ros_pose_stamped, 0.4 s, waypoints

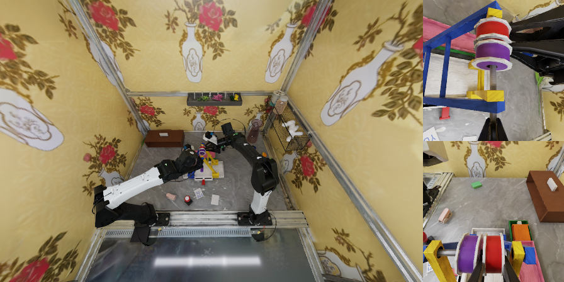R 350 -14 258, -1 90 -44, 100 1 0, 20. L 249 9 257, 61 -46 -65, 1 -81 58, 6. Camera -134 -53 893, 65 0 -76, 0 -100 -1
right_pose: {position: {x: 0.3498, y: -0.0135, z: 0.2578}, orientation: {x: -0.597, y: -0.604, z: -0.371, w: 0.376}}
right_gripper: {position: 0.0197}
left_pose: {position: {x: 0.2495, y: 0.0095, z: 0.2567}, orientation: {x: 0.902, y: 0.104, z: 0.304, w: 0.289}}
left_gripper: {position: 0.0062}

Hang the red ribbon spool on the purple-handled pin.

right_pose: {position: {x: 0.3502, y: -0.0142, z: 0.2579}, orientation: {x: -0.599, y: -0.603, z: -0.369, w: 0.375}}
right_gripper: {position: 0.0000}
left_pose: {position: {x: 0.2496, y: 0.0091, z: 0.2573}, orientation: {x: 0.901, y: 0.099, z: 0.310, w: 0.285}}
left_gripper: {position: 0.0376}
